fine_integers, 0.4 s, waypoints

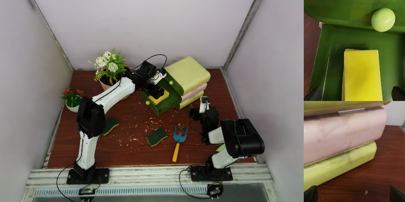R 356 -296 93, 94 0 -34, 1 -100 4, 89. L 422 -46 176, 38 -45 -81, -77 -63 -1, 86. Camera -157 -12 920, 56 -1 -83, -2 -100 -1
35587,-29557,9272,25464,485,17957,8860,42189,-4618,17569,24995,-11899,8224,8621

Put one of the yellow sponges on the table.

35596,-29558,9294,25457,484,17966,8860,42122,-5454,15321,25119,-12032,7611,8710
